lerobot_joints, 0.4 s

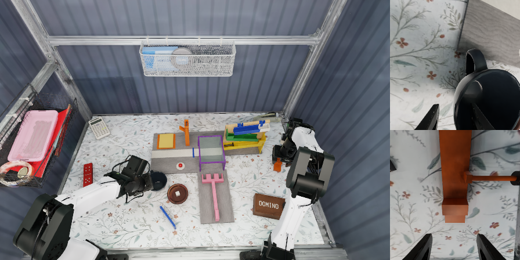R joints -19 123 97 -64 1 -3, 384 -442 58, 0 0 -100, -28 -96 0, 52. L joints -27 87 44 -24 -3 -42, 290 166 55, 38 -14 -91, 24 -94 25, 35. Camera -113 -45 925, 63 0 -78, -2 -100 -1
{"right_j1.pos": -19.5, "right_j2.pos": 123.1, "right_j3.pos": 97.0, "right_j4.pos": -64.4, "right_j5.pos": 1.3, "right_j6.pos": -3.4, "right_grip.pos": 59, "left_j1.pos": -26.9, "left_j2.pos": 86.8, "left_j3.pos": 44.3, "left_j4.pos": -24.3, "left_j5.pos": -3.1, "left_j6.pos": -42.0, "left_grip.pos": 40}

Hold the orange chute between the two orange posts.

{"right_j1.pos": -19.5, "right_j2.pos": 123.1, "right_j3.pos": 97.0, "right_j4.pos": -64.4, "right_j5.pos": 1.3, "right_j6.pos": -3.4, "right_grip.pos": 60, "left_j1.pos": -26.7, "left_j2.pos": 87.2, "left_j3.pos": 44.9, "left_j4.pos": -24.8, "left_j5.pos": -2.6, "left_j6.pos": -41.9, "left_grip.pos": 0}
